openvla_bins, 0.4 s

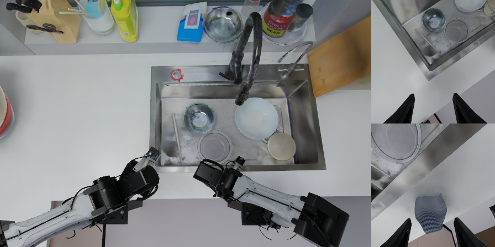R 125 229 977, 1 26 96, 78 60 -18, 65. L -124 159 890, 25 -14 96, 83 55 -14, 59. Camera 1239, 0 -25 -97

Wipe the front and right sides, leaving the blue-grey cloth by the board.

128 128 129 128 127 128 178 128 128 128 128 128 128 163
